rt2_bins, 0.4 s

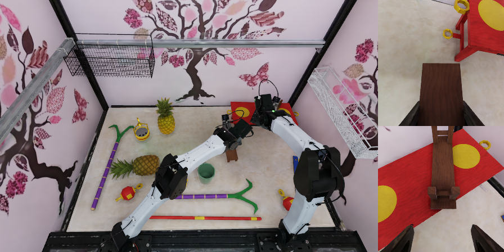R 487 -316 177, 58 -40 -71, -56 -83 1, 74. L 431 -134 118, 66 -14 -73, 4 -97 22, 48. Camera -118 65 880, 63 -1 -77, -1 -100 0

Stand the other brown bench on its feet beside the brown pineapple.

0 128 128 127 128 129 128 48 123 120 113 150 120 119 152
